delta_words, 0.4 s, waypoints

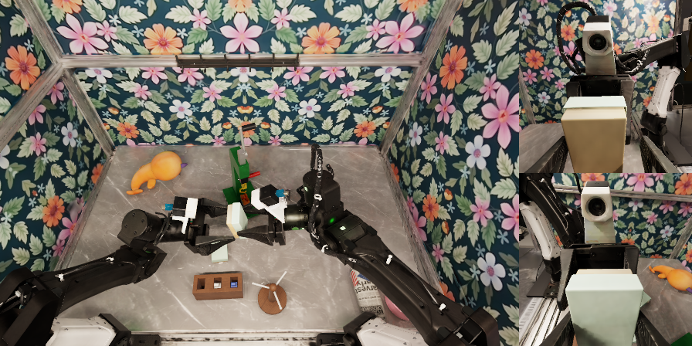R -40 563 327, -98 18 2, 1 -6 100, 52. L -70 564 320, 98 -21 -2, -1 8 -100, 66. Camera 885, -1 77 64, 100 1 0

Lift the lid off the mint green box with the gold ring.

R right 15 down 32 away 10 cw 3 tipright 8 close 2 L left 33 down 6 away 2 tipnear 1 ccw 1 close 1
